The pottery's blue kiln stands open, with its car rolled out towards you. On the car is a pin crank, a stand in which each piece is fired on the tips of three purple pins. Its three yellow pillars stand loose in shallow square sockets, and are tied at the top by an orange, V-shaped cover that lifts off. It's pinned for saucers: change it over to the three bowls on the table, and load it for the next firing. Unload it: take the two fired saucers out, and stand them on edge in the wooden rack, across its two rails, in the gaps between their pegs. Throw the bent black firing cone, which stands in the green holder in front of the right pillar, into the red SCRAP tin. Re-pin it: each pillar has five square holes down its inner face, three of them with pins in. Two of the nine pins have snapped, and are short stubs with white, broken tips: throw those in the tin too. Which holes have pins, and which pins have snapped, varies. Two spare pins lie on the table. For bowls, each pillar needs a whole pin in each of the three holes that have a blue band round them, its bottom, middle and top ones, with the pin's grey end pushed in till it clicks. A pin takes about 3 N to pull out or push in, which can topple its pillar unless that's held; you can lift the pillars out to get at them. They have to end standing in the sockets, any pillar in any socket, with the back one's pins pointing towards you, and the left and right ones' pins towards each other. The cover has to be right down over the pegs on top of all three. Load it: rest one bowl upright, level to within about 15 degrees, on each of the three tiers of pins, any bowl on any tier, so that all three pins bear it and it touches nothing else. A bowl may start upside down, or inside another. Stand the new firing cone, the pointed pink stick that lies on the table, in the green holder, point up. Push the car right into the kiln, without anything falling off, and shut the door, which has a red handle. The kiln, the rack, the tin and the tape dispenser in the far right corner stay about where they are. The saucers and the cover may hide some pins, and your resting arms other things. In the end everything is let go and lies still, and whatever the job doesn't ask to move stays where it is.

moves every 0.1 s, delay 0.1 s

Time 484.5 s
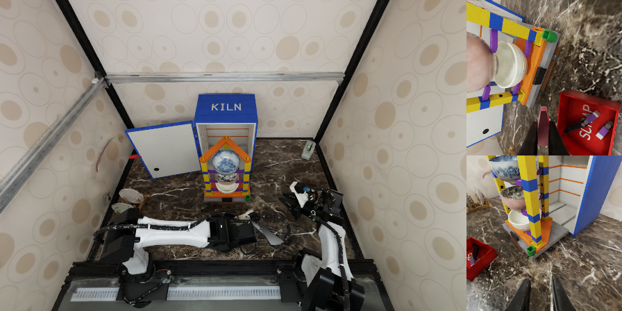C550 R546683349426527562565504576021 L496689328506566575532570436011

R497493501505496502500 L518492523516484474500
R497494501504497502500 L519490523516483472500
R498495501503497501500 L520489523516483472500
R498497500502497502500 L519488523515483471500
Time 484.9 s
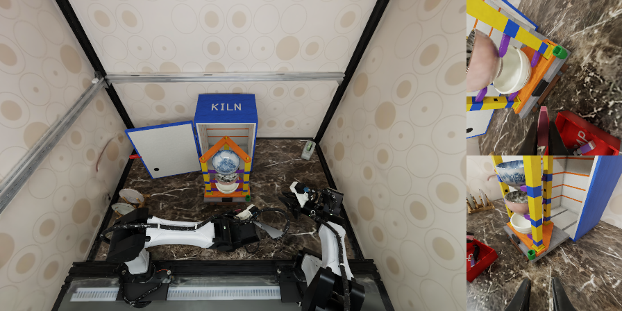C550 R546682349425525561564502577021 L500692332507559581550568446011

R498497500501497502500 L518488522515483470500
R497497500501497502500 L517487522515484469500
R497497500501497502500 L517487521514485469500
R497497500 L517487521514485469500
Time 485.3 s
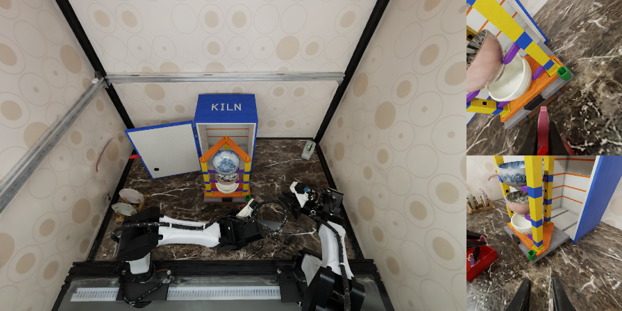C550 R546682349424524561563501578021 L506694337509549587573556461011

R498497500 L517486521513485468500
R498497500 L516487520513485468500
R498497500 L515487520513486468500
R497497500 L515487520513486468500
